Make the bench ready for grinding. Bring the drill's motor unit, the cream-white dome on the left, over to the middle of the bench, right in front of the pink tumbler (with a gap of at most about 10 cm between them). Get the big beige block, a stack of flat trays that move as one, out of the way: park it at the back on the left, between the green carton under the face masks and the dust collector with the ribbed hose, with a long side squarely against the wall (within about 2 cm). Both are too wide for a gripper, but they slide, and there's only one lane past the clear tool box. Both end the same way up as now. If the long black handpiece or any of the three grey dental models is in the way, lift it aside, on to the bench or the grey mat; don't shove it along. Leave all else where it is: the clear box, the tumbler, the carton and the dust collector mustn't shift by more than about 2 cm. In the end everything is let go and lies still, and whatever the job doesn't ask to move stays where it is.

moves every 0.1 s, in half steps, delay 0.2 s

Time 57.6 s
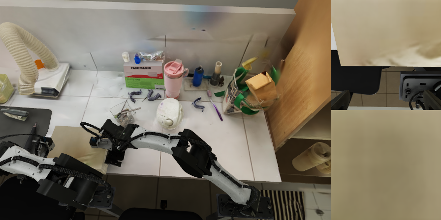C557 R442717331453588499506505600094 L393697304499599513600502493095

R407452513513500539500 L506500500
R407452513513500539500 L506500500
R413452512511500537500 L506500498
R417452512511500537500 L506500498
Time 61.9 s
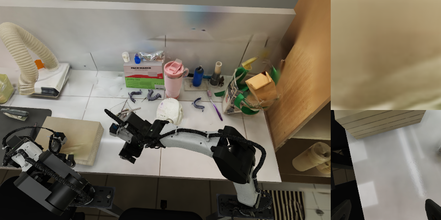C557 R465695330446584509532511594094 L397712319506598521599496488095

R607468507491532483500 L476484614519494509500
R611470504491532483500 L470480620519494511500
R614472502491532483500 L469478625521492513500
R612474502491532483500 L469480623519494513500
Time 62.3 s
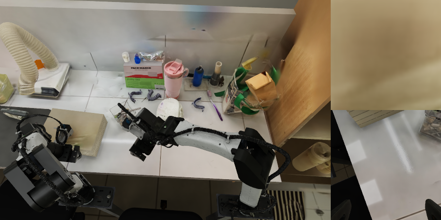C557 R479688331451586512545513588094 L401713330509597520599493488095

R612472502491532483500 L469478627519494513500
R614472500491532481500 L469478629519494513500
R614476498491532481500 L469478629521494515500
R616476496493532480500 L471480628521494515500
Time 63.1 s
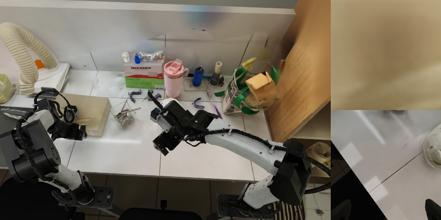C557 R503678332459589519565513575094 L402713352509598520599493489095

R618480490491532481500 L479484630521496511500
R619482488491532481500 L481484632519498511500
R619480486491532481500 L483484632519498511500
R617482484491532481500 L487484627519498511500
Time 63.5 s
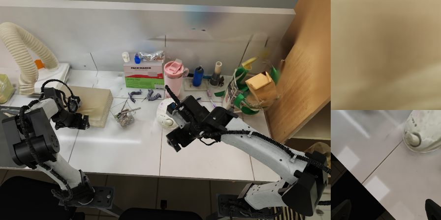C557 R518672333465591524576513564094 L402713367508598521599494489095

R619482482491532481500 L490488617517496509500
R619480482493530482500 L492490609515496509500
R615480482493530482500 L491490603513496507500
R615478480493530482500 L495492599513492507500
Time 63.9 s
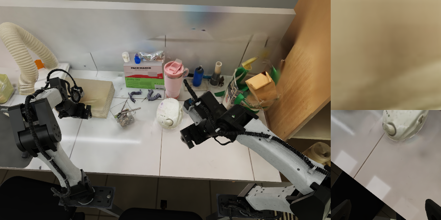C557 R530669333470592527583511554094 L402713378506597523599496489095

R613476478493528482500 L499492594513490507500
R609474480493526482500 L500494588511488507500
R603468481495524484500 L499496594511492507500
R593466479497520486500 L495496597511494507500
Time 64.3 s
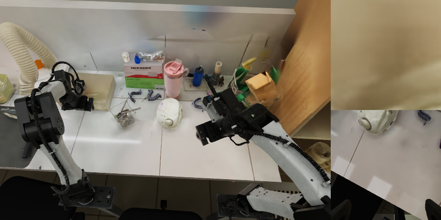C557 R544666334478593530591509540094 L403713388505597524600497492095

R583468478497516488500 L493496593511496507500
R571472477497514488500 L492496583511498507500
R553476478497510488500 L493498565508498505500
R545480479495508490500 L492500559508498505500
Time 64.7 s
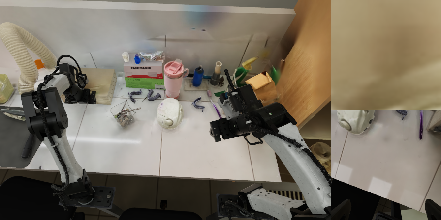C557 R555662334483593532595507529094 L404712398504597524600497494095

R545480479497506490500 L494500555508500505500
R545480481497508492500 L494500557511500507500
R539480479497506492500 L494500557511500507500
R535480480497506492500 L494500557511500507500
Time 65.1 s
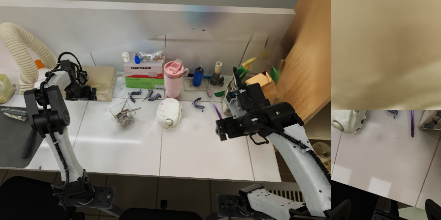C557 R560661334486594532597506525094 L404712402504597523600497495095

R535480480497506492500 L494502559511500507500
R535480480498506494500 L494502557511500507500
R531482478498506494500 L494502551511500507500
R523484478496504494500 L493502545510500505500
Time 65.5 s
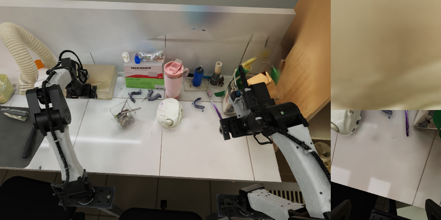C557 R563660334488594533597505523094 L404712404504597523600497495095

R517486479496502494500 L493502541510500505500
R517486479496502494500 L493502541512500505500
R517488479496502494500 L493502541512500505500
R517488479496502494500 L493502541512500505500
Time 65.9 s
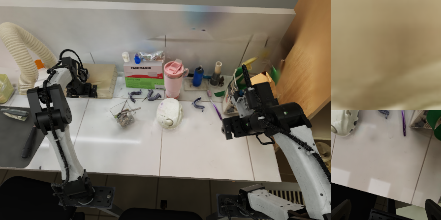C557 R564659334488593534598504522094 L404712405504597523600497495095

R515490483496502494500 L495502538512500505500
R513496485 L494500532510502505500
R509500489 L496496526510502505500
R506500496 L495494518508502503500
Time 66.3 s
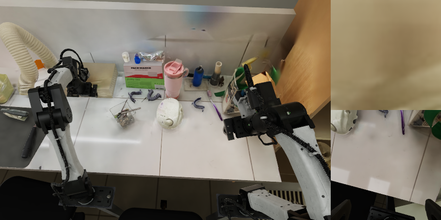C557 R565658332490594533598503522094 L404713408503597524600498495095

L497494512506502504500
L498496506
hold
hold
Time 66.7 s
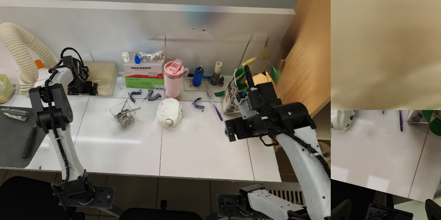C557 R567658331491594532598502521094 L404713410502596528600500495095

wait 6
L499478480
L497458462
L498426442
L497394422
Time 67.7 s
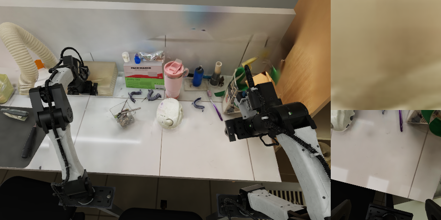C557 R567657331491594532598502521094 L404713411502596528600500495095

L496374412
L497378398492498497500
L494402390484496495500
L494422388479496493500
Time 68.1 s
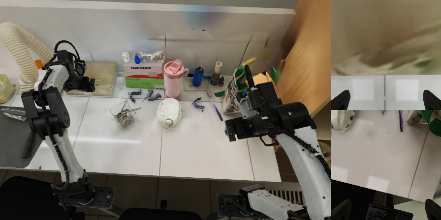C557 R567657331491594532598502521094 L404694406500593537600503493095

L500452408479496493500
L503470430483498493500
L502478448488498495500
L503482456490498495500
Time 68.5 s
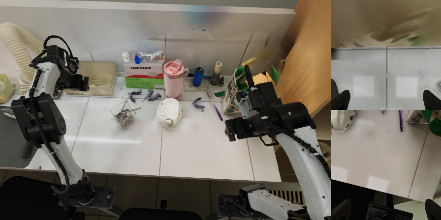C557 R567657331491594532598502521094 L403686398500594533600503494095

L501480460490498495500
L501480462492498495500
L502480466494498496500
L502484476496498496500
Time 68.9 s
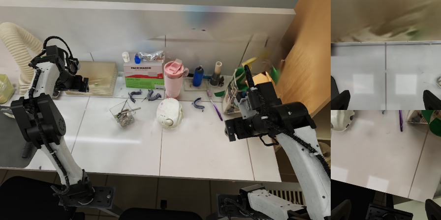C557 R567657331491595531598502521094 L403686396500595530600502493095

L505494484
L505506492496500496500
L504508498
L500506500
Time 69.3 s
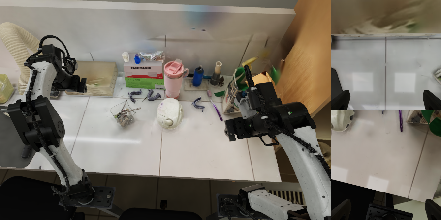C557 R567657331491595531598502521094 L403683393501596529600501494095

L500506502
L500506502
L500506502
L500506502
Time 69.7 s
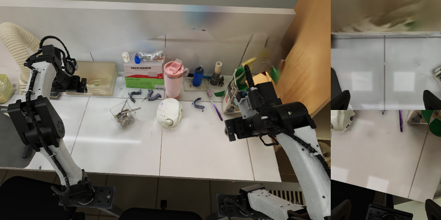C557 R566657331491594532598502521094 L403683392501596528600500494095

L500506502
L498506502
L500506502
L500506502
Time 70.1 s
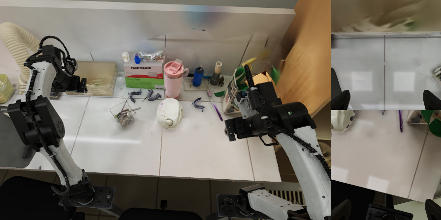C557 R566657331491594532598502521094 L403683392501596528600500494095

L500506502
L500506502
L500506502
L500504502
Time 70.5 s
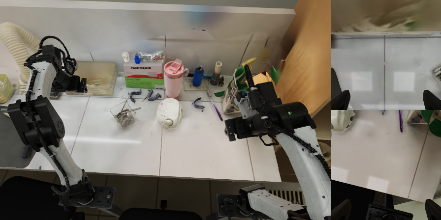C557 R566657331491594532598502521094 L403683392501596528600500494095

L500506502
L500504502
L500504502
L498504502
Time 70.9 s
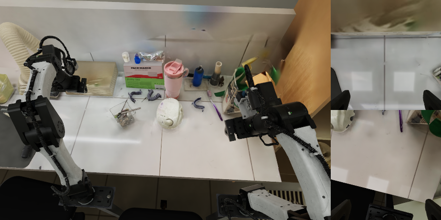C557 R566657331491594532598502521094 L403683392501596528600500494095

L498504502
L500504502
L500504502
done
